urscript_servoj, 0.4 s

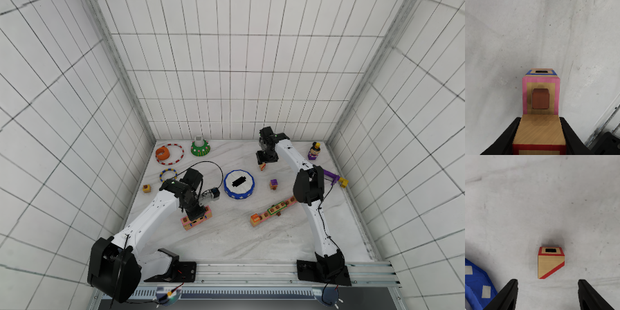R joints 26 145 139 -67 1 7, 523 -116 70, 26 9 -96, 23 -97 -2, 56. L joints -22 70 55 -64 9 37, 201 195 135, 12 -21 -97, -87 -49 0, 31. Camera -129 61 893, 65 0 -76, 0 -100 0
servoj([0.4512, 2.5393, 2.4186, -1.1664, 0.0137, 0.1213]) # right
rq_move(99) # right
servoj([-0.3843, 1.2212, 0.9541, -1.1113, 0.1522, 0.6540]) # left
rq_move(169) # left

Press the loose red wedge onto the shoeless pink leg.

servoj([0.4478, 2.5726, 2.4101, -1.1484, 0.0238, 0.1146]) # right
rq_move(102) # right
servoj([-0.3843, 1.2241, 0.9541, -1.1087, 0.1522, 0.6540]) # left
rq_move(255) # left
